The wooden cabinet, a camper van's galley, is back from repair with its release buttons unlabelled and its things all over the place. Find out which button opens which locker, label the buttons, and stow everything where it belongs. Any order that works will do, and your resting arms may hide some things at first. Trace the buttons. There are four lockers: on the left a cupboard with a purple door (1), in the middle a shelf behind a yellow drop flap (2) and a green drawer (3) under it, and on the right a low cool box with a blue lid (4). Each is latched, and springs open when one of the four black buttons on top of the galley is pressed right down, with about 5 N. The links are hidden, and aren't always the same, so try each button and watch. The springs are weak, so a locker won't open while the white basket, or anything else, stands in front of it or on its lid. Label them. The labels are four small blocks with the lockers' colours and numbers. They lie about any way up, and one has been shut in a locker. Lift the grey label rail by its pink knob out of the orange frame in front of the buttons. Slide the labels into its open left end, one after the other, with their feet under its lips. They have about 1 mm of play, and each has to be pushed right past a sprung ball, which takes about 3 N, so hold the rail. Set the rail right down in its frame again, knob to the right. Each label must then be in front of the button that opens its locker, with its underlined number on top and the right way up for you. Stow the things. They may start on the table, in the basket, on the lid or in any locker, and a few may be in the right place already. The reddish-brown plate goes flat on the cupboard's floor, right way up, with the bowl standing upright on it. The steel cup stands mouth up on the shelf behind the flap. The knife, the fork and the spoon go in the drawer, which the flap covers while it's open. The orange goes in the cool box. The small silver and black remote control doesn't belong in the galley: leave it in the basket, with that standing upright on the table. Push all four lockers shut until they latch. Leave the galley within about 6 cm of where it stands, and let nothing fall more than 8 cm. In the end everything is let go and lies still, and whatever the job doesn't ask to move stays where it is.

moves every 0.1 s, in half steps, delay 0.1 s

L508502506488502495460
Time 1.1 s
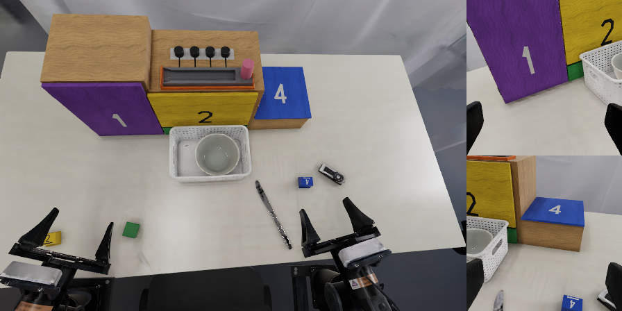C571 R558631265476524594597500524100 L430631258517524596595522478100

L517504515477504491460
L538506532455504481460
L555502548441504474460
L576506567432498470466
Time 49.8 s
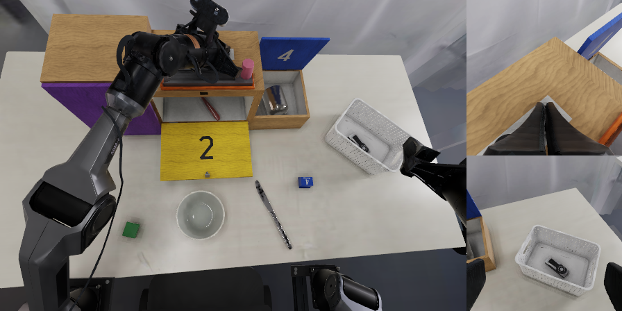C571 R593592284525557578595501469097 L501615354549561562578500437000

L495600488479504515500
L493608484475504516500
L491614479473504518500
L491610481473504516500
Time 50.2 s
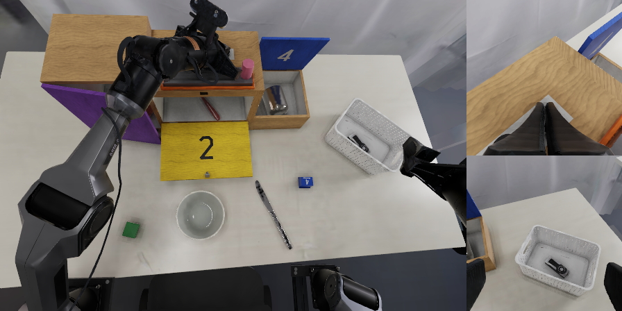C571 R593592284525557578595501469097 L501616354549561562578501437000

L491608481475504516500
L491606481475504516500
L491606481475504516500
L495584488481502513500
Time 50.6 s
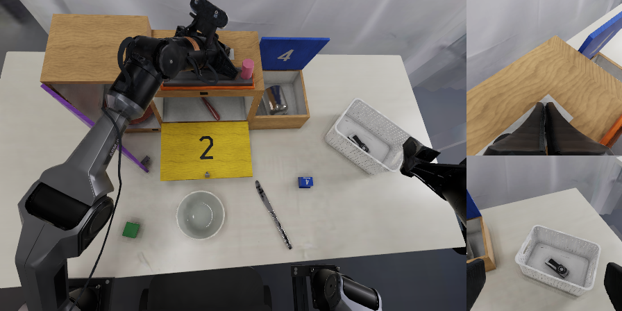C571 R593592284525557578595501469097 L501616354549561562578501437000

L497560492487502509500
L498528498496500504500
L502498504502500498500
L502482502502500498500
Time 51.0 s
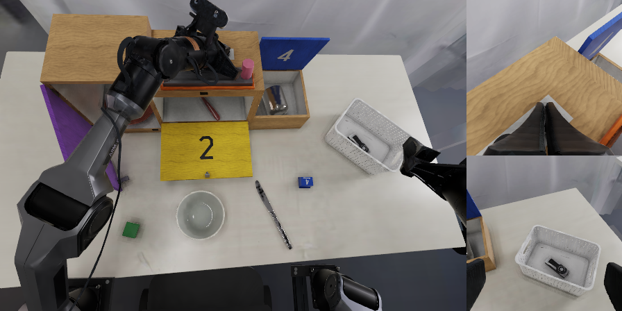C571 R593592284525557578595501469097 L501616354550560562578501437000

L500466502
L495468492
L485470485
L477474481
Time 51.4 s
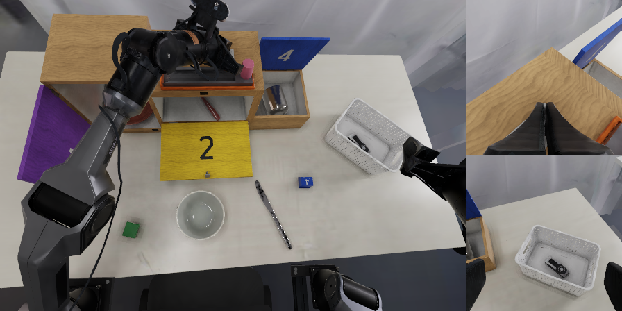C571 R593592284525557578595501469097 L501612353551560562577500437000

L475470478
L481474485
L490482493
L496488498
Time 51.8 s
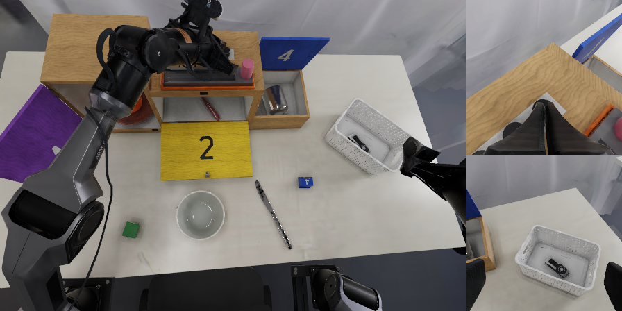C571 R593592284525557578595501469097 L498609351550561562578500437000

L498490500
L500490500
L500488502506498498500
L500488502
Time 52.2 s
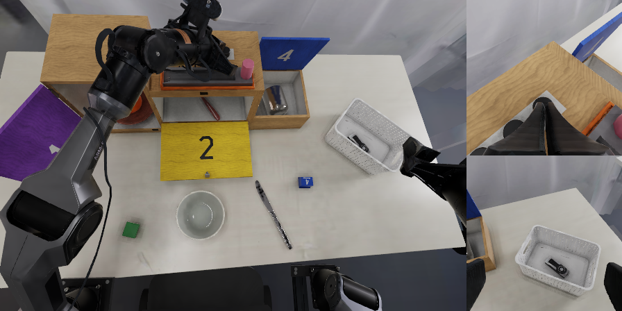C571 R593592284525557578595501469097 L498609350550561561578500437000

L500490502
L502494500
hold
hold
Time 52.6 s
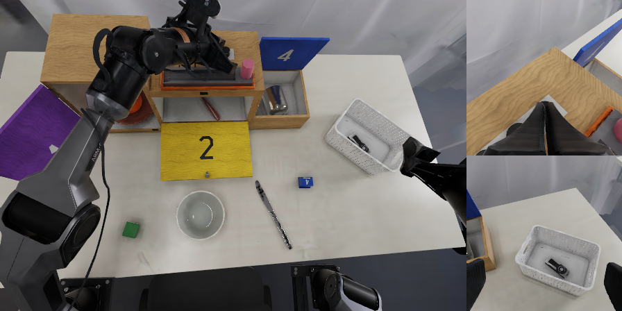C571 R593592284525557578595501469097 L497607351550560563578500438000

hold
R477514511500492502485 L481496483498498504500
R454530523500482504485 L462488466494494504500
R417554541498466506492 L432478438492488505500
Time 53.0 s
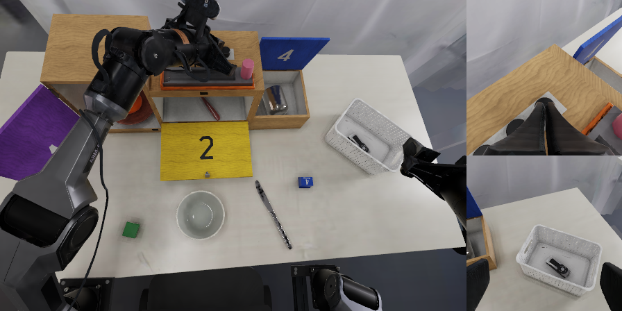C571 R591593285523557579596501471087 L496608349549561563579500438000

R393570551499458510500 L411468418492482505500
R374580558499454510500 L394464405492478503500
R366586562499454512500 L388464401494476504500
R362586561501456510500 L386468397496474502500
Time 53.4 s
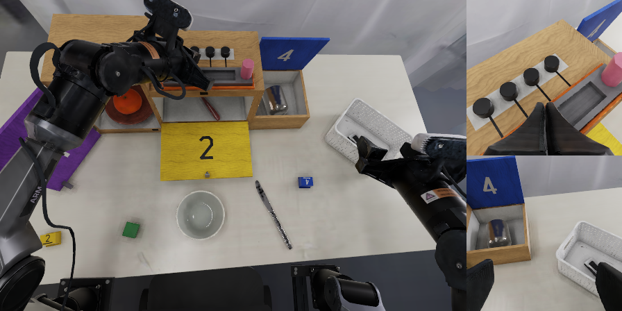C571 R574604292502558582600505495083 L482602334542565563583500445000

R362584559503458510500 L386470397498474500500
R360582555503464508500 L388472395502474498500
R360580553506466506500 L388472395504474498500
R359578551506472504500 L390474395506472496500
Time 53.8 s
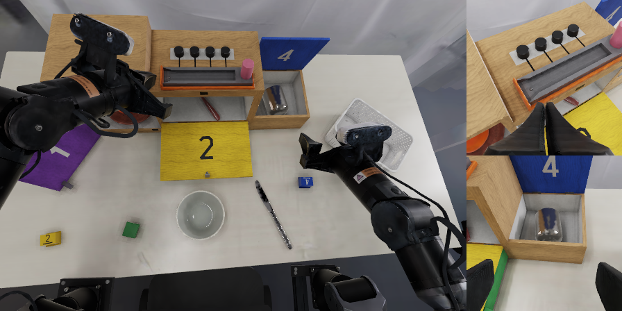C571 R551620302479558579598510519083 L464595315532565569590501457000

R359580547508474502500 L392474397508472497500
R357578545510478501500 L406480408508474497500
R357578543512482501500 L417484419508476499500
R359576543514486497500 L440492440504482498500
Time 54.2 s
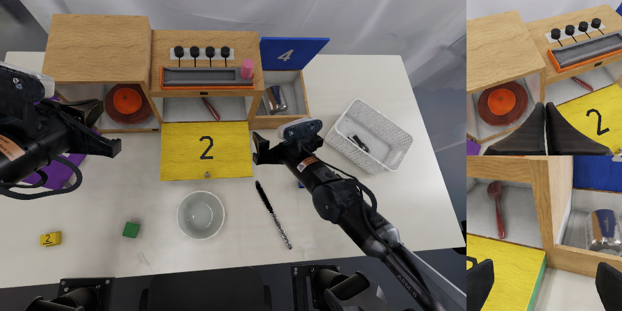C571 R527635309467556576594510534083 L447589298523560577595501470000

R357568547518488497500 L455498457502486500500
R373556548520490495500 L473506476498492500500
R389548545520492495500 L487510489496496500500
R418534535516496497500 L494512496494498500500
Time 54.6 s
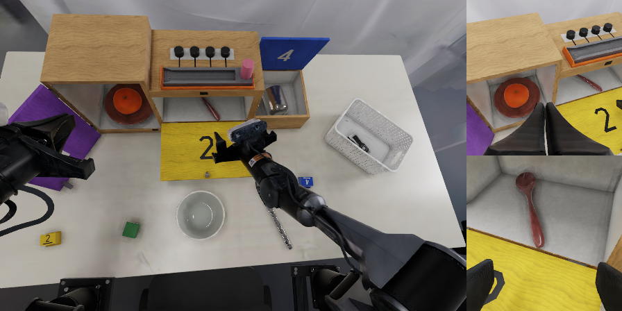C571 R505648316463551577591505541083 L440587291518556581597501477000

R438522526514496499500 L496512498494498502500
R465508516508498501500 L498512498494498502500
R481500509 L498512498494498502500
R488494503 L498510500
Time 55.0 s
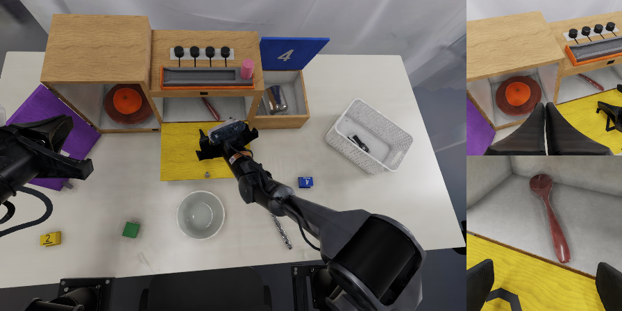C571 R497653320462548579591501543083 L439587291517557581598501478000

R490494501 L500506500
R490494501 L502504502
R490494501
R492496501
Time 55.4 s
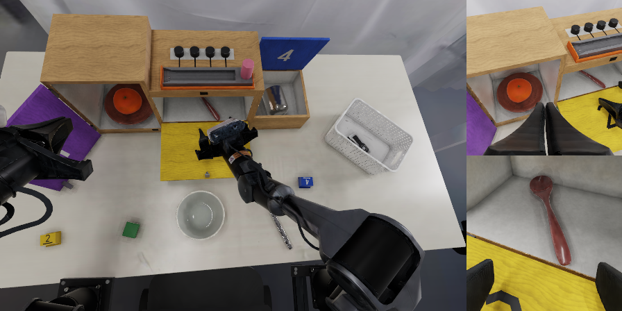C571 R497653320462547580590501543083 L439588291517558580598501479000

R494498500
hold
hold
hold
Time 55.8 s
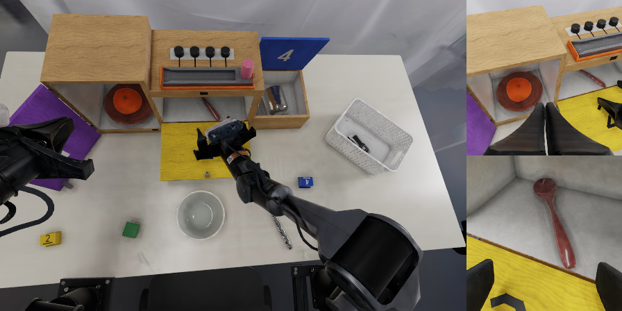C571 R495652320461546580590501543083 L439589291517558579598501479000

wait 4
R495508522500500504500
R487516541499498510500
R483520549499498510500
R483522547500500506500
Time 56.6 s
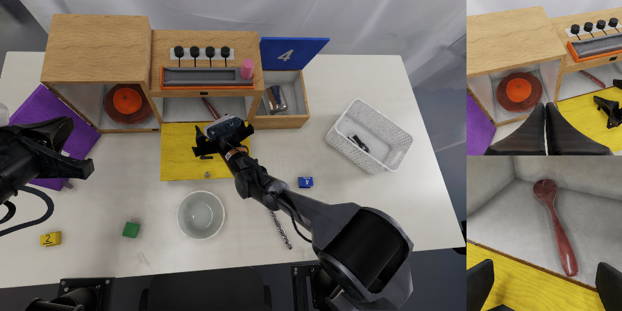C571 R494654324460546580590502544083 L439588291517558580598501479000

R484518539
R486518535
R495512522
R499510510
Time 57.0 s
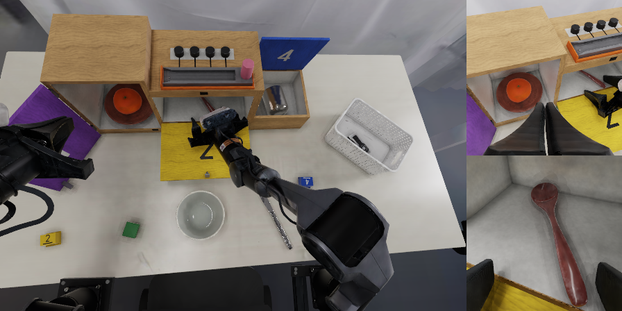C571 R491657330459544580590504543083 L439588291517558580598501479000

R502506502
R502504502
R504504500
R504504500
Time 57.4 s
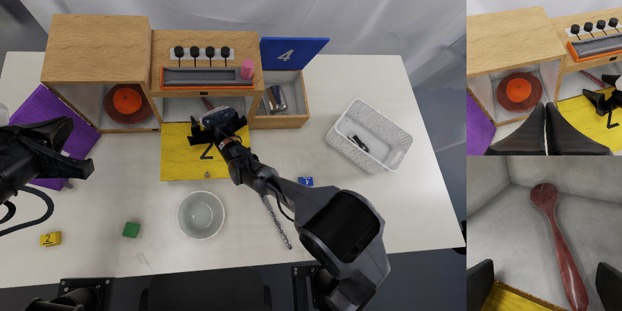C571 R490657331459544580590505543083 L439588291517558580598501479000

R504504500
R502504500
hold
hold
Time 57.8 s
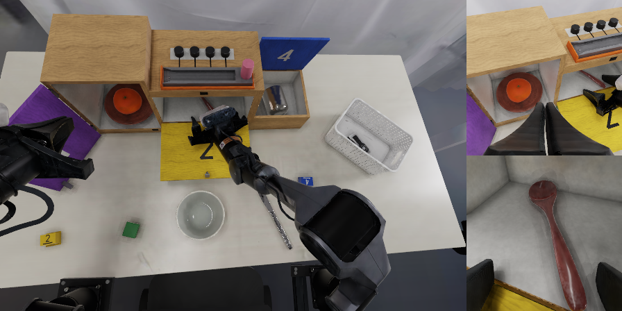C571 R491658331460545580590504543083 L439588291517558580598501479000

hold
R500500500500500502460
R500500500500500500460
R500500500500500500460
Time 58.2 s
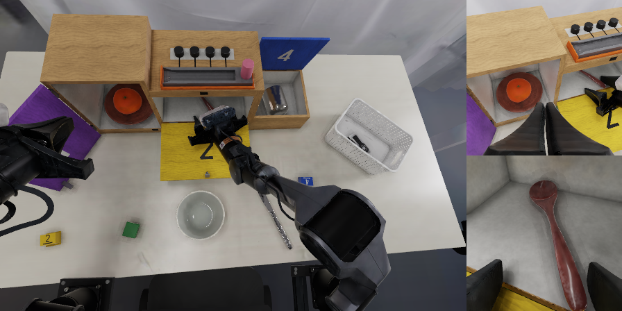C571 R491658331459545579590504544058 L439588291517558580598501479000

R502500500500500500460
R502500500500500502464
R502500500500500500482
R500500500500500500488
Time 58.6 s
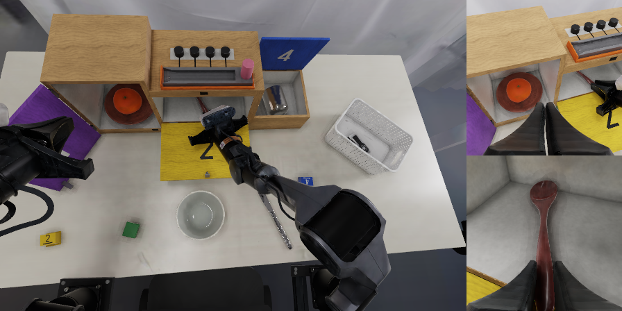C571 R491658331459545579590504544013 L439588291517558580598501479000

R500500498500500500488
R500500498500500500488
R500482500
R500462500
R500452498
R500448500
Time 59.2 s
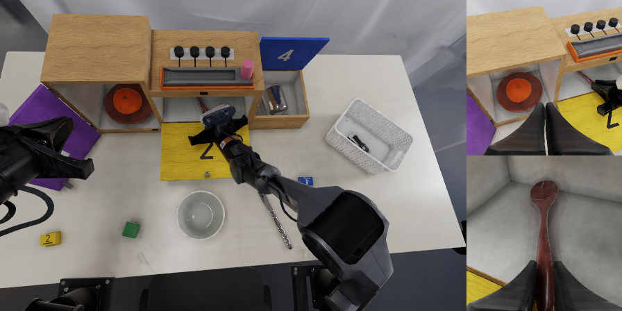C571 R491656331459546579590504544013 L439588291517558580598501479000

R500460504
R498474504
R498482504
R498484504
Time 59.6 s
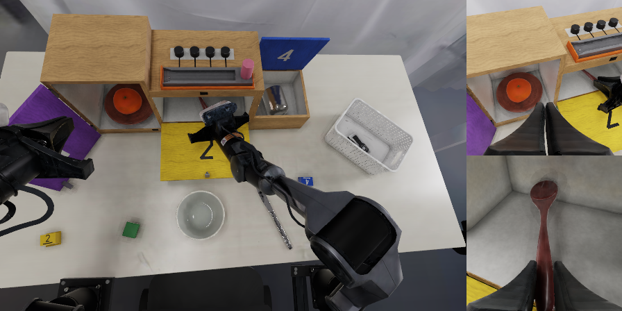C571 R491653331459546579590504544013 L439588291517558580598501479000

R498484504
R498484504
R498486504
R500490502
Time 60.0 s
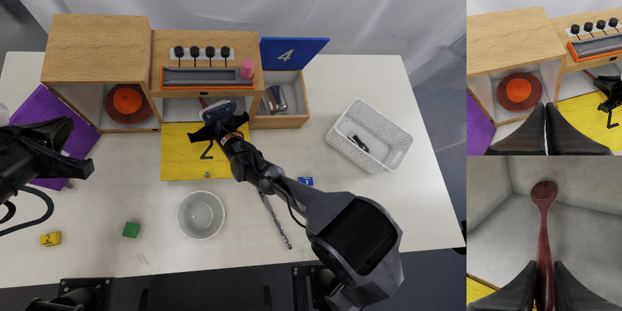C571 R491651331459546579590504544012 L439588291517558580598501479000

R500496502
hold
hold
hold
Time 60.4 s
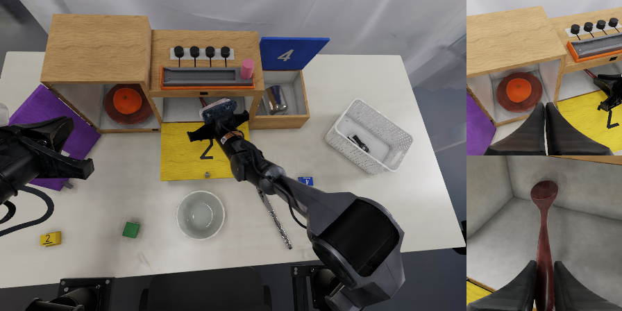C571 R491650331459545579590504544012 L439588291517558580598501479000

hold
R514502475500504500490
R529502450498506500490
R554504407498512500490
R568506378498514500490
R579506361500516500490
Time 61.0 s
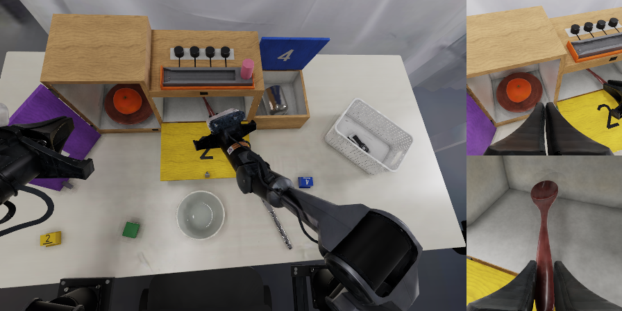C571 R497650322463546580592505540012 L439588291517558580598501479000

R585506357502518500490
R593506358506518498490
R597506360508518499490
R619512385508530501490
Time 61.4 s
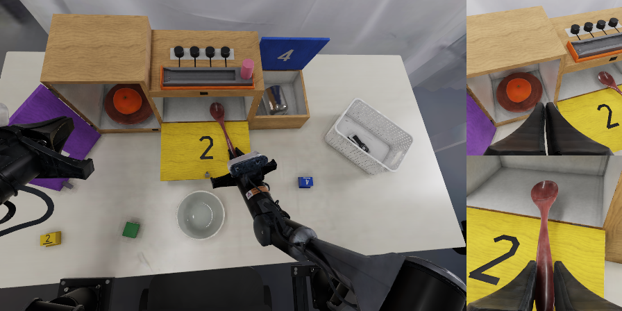C571 R510651298470546584595505531012 L439588291517558580598501479000

R638520408506542504490
R652548447500560504490
R654572474496574502490
R635588490494574500490
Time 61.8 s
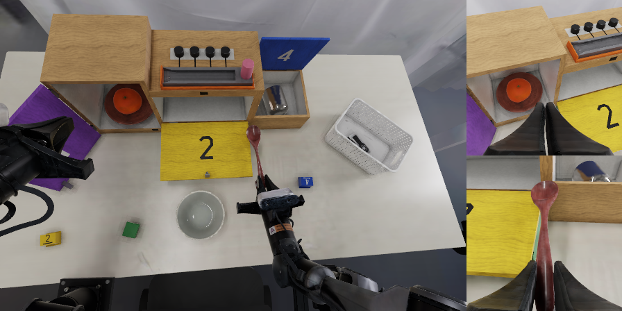C571 R531656284491544589600505508012 L439588291517558580598501479000

R615592493494570498490
R576576495498552500490
R544562499502538502490
R522544499502522500490
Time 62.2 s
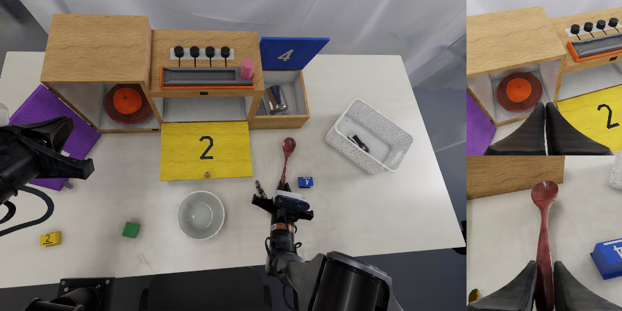C571 R547670283522548585596504472012 L439588291517558580598501479000

R514536499502510500490
R510520499
R508510499
R506506498
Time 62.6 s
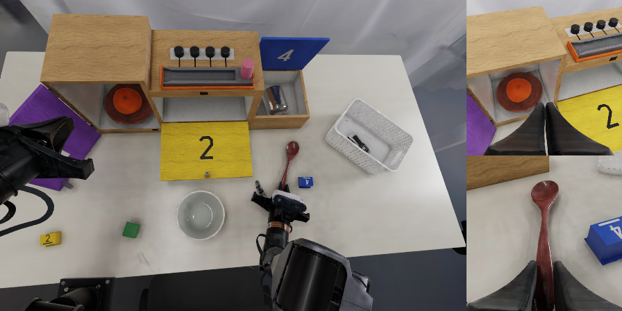C571 R549675283528548583594506466012 L439588291517558580598501479000

R506506498
R506506498
R506506498
R506504498
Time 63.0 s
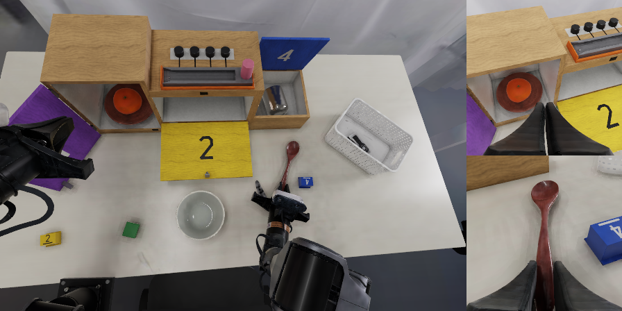C571 R549675283528547584594506466012 L439588291517558580598501479000

R504504498
R504504496
R504502496
R504502496
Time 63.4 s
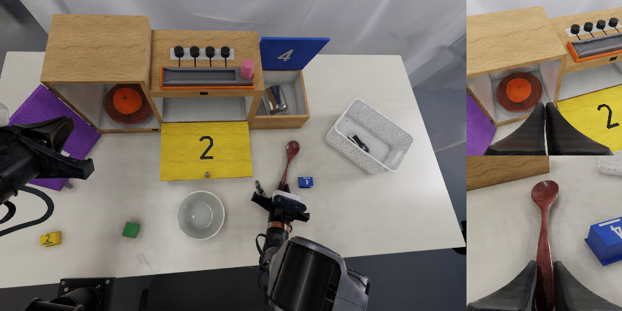C571 R549675284528547584594506466012 L439588291517558580598501479000

R504502496
R502502496
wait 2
R500502498500502500540
R500502498500502500540
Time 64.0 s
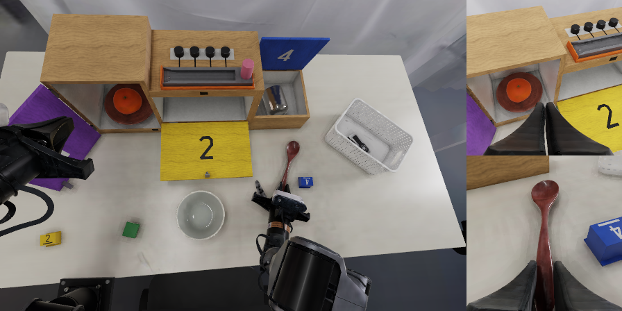C571 R549675283527547584594505466017 L439588291517558580598501479000

R500500500500500500540
R500494504504500498540
R498494504504500498527
R498494504504500500511
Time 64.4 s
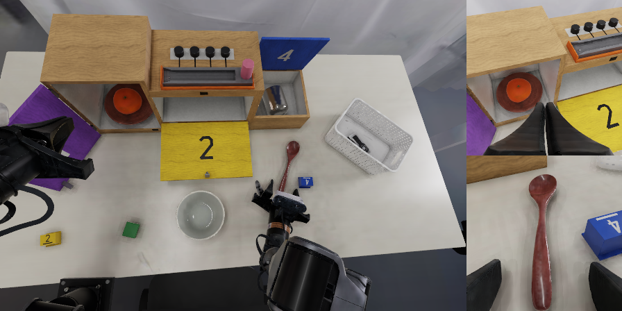C571 R549676283528548583594505466076 L439588291517558580598501479000

R498494504
R498494504
R498496504
R491488481
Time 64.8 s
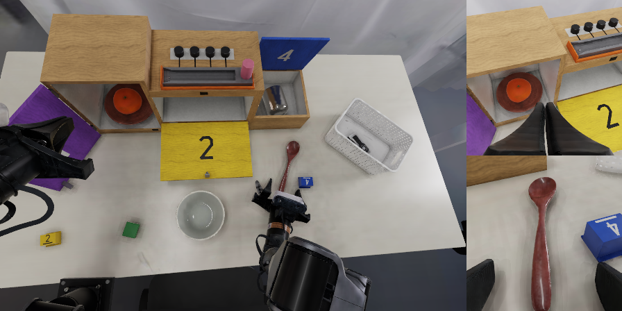C571 R549676283528547583594505466082 L439588291517558580598501479000

R484478461
R483472453
R491476451496500498500
R497478484486492499500
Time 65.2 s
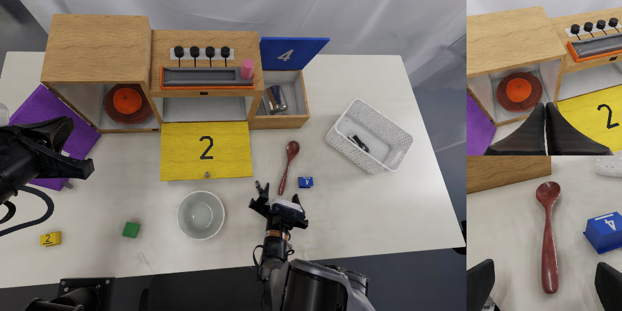C571 R546672278527545585594507466082 L439588291517558580598501479000

R497478516478484503500
R494468564473474510500
R486458599473466518500
R486450623475458518500
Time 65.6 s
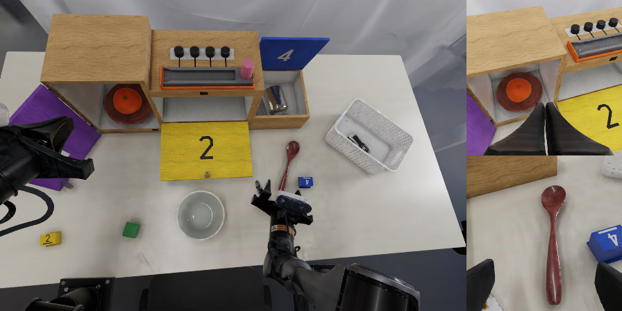C571 R546667283520555581595509470082 L439588291517558580598501479000

R489446636477452517500
R489442638475446508500
R494438634476440500500
R500436624471438490500
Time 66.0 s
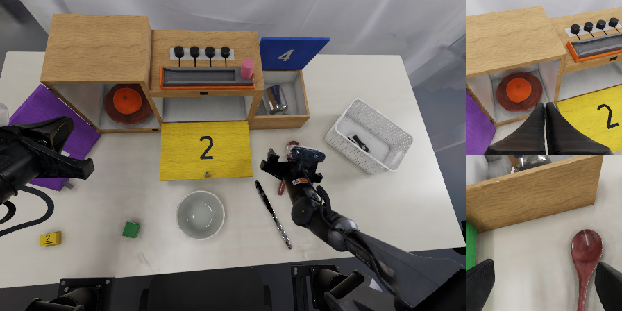C571 R546658305497567575598517489082 L439588291517558580598501479000

R507436619469438484500
R511456609461446478500
R514474603455454475500
R509508581453470481500
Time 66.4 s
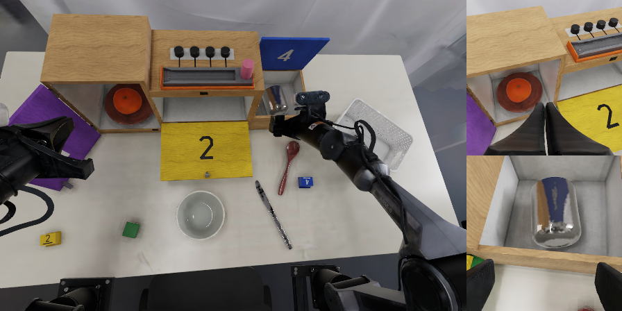C571 R546648328480578559598511518082 L439588291517558580598501479000

R508532563455482485500
R504542536462494492500
R501542520468500496500
R504522506480502497500
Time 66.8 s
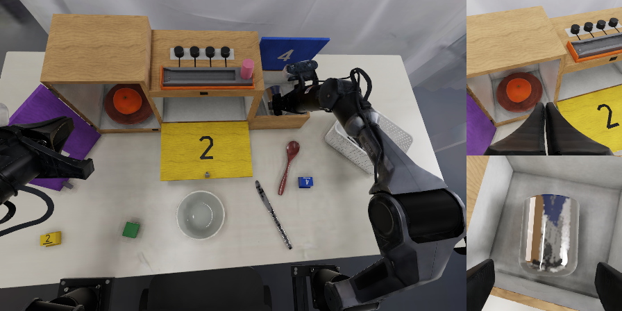C571 R546653339480590538596510526082 L439588291517558580598501479000

R504506500490502497500
R504496498
R504492498
R502492498
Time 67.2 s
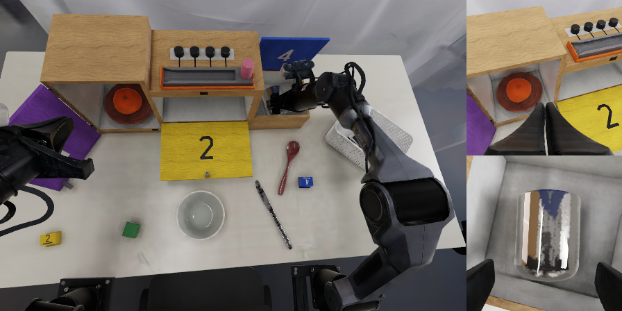C571 R546656340481592533596511524082 L439588291517558580598501479000

R502494498
R502494498
R502496500
hold
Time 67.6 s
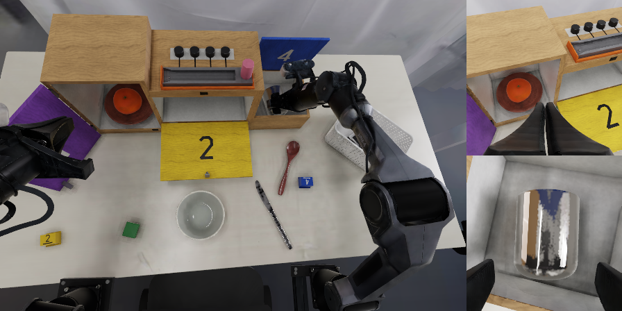C571 R546655339482593533596510524082 L439588291517558580598501479000

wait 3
R498518506
R495536514500502500500
R493548518
R491552519
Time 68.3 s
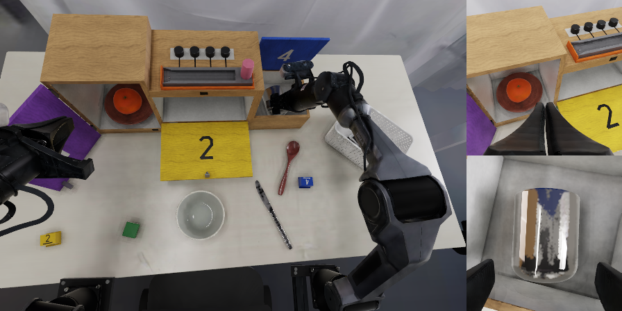C571 R546658340482593532596510524082 L439588291517558580598501479000

R491544519
R491538519
R493524516
R495512512
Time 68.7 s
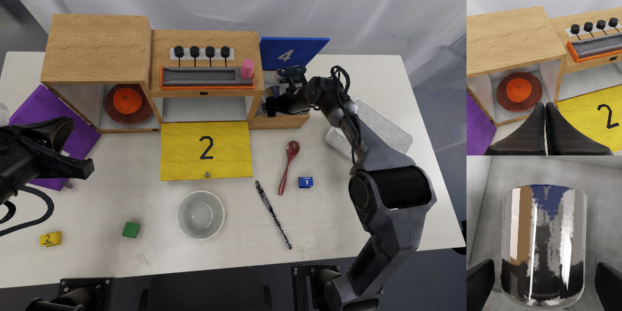C571 R545665342483593531597510524082 L439588291517558580598501479000

R496504508
R496500506
R496502506
R496502506
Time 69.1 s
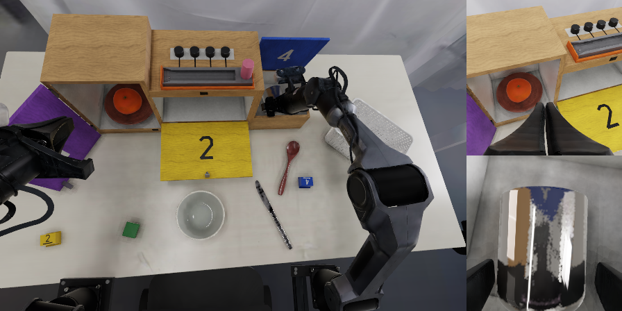C571 R545666343483593532597510524082 L439588291517558580598501479000

R496502504
hold
hold
hold
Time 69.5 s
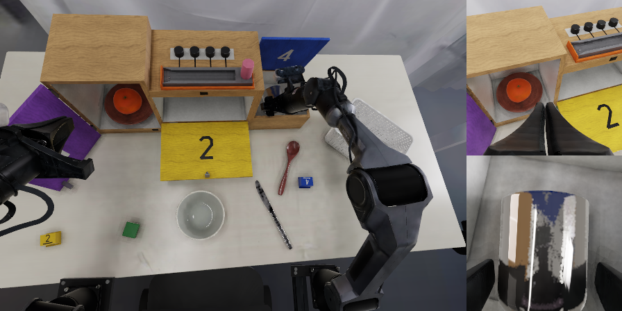C571 R545666343483593533597510524082 L439588291517558580598501479000

hold
hold
R500500500500500500460
R500500500500500500460
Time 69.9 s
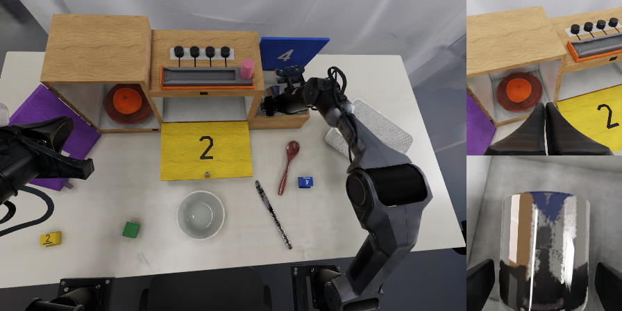C571 R545666343482593533597510524075 L439588291517558580598501479000

R500500500500500500460
R502500500500500500460
R502500500500500500460
R502500500500500500460
